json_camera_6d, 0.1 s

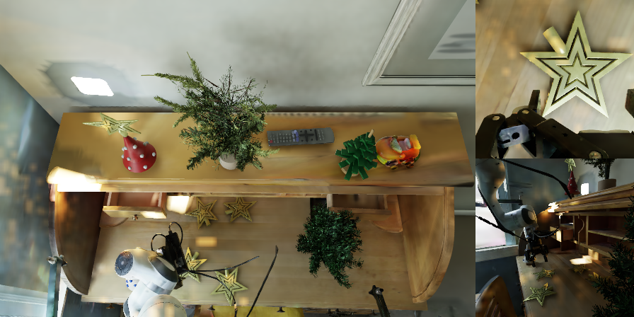R -212 401 1323, 32 29 90, 38 83 -41, 83. Camera 1413, -4 -42 -91
{"arm": {"position": [-0.212, 0.401, 1.323], "rotation": [0.867, -0.474, -0.155, 0.381, 0.830, -0.407], "gripper": 0.083}}

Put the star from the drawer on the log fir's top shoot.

{"arm": {"position": [-0.211, 0.404, 1.332], "rotation": [0.872, -0.466, -0.151, 0.375, 0.833, -0.407], "gripper": 0.083}}
